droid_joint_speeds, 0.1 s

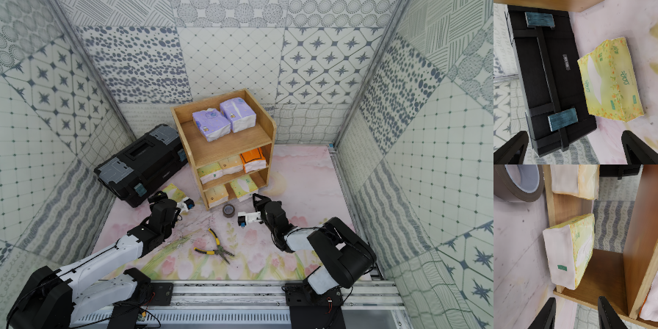R joints 34 88 21 47 8 -88, 335 -104 92, 84 41 -36, 32 16 93, 38. L joints -29 61 24 -1 -44 62, 302 274 127, 83 34 -45, -42 -17 -89, 90. Camera -107 -65 881, 63 0 -78, 0 -100 0

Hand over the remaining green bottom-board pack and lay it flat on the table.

[0.02, 0.67, 0.24, 0.37, -0.01, 0.05, 0.13, -0.01, 0.00, 0.01, -0.02, -0.01, -0.01, 0.00]
